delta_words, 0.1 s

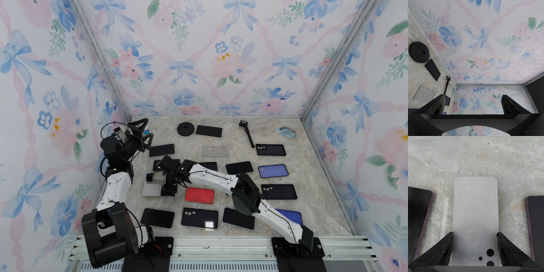R -198 850 362, -54 84 0, -4 -3 100, 69. L -239 585 514, 47 -1 88, 0 -100 0, 91. Camera 885, 0 78 63, 100 0 0

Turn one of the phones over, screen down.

R right 9 down 17 near 4 tipnear 2 tipright 2 close 40 L open 1
